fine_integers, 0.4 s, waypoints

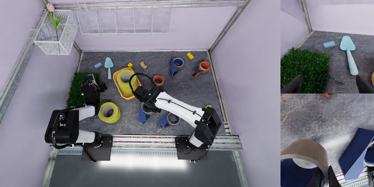R 200 -61 104, 5 -11 -99, -28 -96 9, 12. L 395 341 105, 92 24 -31, 24 -97 -3, 92. Camera 0 0 851, 38 3 -93, 2 -100 -3
19997,-6054,10369,30074,-4226,1056,1226,39463,34114,10507,-24004,-2623,-17383,9180

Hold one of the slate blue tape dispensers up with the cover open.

19683,-9516,7480,29691,-8108,1279,0,39466,34115,10516,-24001,-2623,-17387,9180
